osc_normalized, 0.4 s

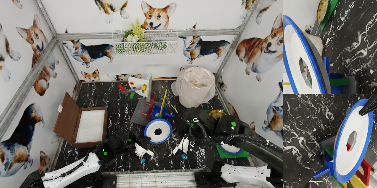R 146 -98 261, 31 42 -85, 40 75 52, 35. L 163 34 177, 36 -85 -38, -45 19 -87, 4. Camera -128 69 894, 63 -1 -77, -3 -100 -1

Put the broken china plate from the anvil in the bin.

[0.034, 0.067, -0.097, 0.009, 0.008, -0.009, 0.23, 0.000, 0.000, 0.000, -0.002, 0.005, 0.002, 1.00]
